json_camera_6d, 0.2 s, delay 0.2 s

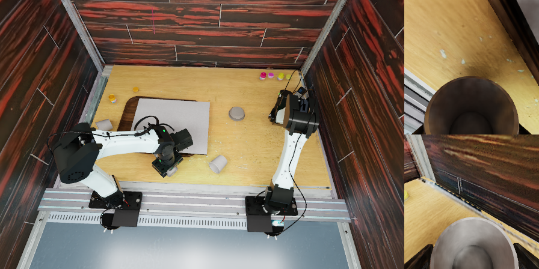R 489 -164 1092, 76 -34 56, 61 68 -41, 88. L -136 142 885, -3 52 85, 69 -61 40, 58. Camera 886, 1 -50 -86
{"right": {"position": [0.489, -0.164, 1.092], "rotation": [0.244, -0.647, -0.723, 0.607, 0.683, -0.407], "gripper": 0.088}, "left": {"position": [-0.136, 0.142, 0.885], "rotation": [-0.725, -0.601, 0.337, 0.688, -0.607, 0.398], "gripper": 0.058}}

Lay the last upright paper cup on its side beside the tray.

{"right": {"position": [0.489, -0.164, 1.092], "rotation": [0.243, -0.648, -0.722, 0.606, 0.682, -0.408], "gripper": 0.088}, "left": {"position": [-0.134, 0.136, 0.883], "rotation": [-0.737, -0.593, 0.326, 0.676, -0.628, 0.386], "gripper": 0.055}}
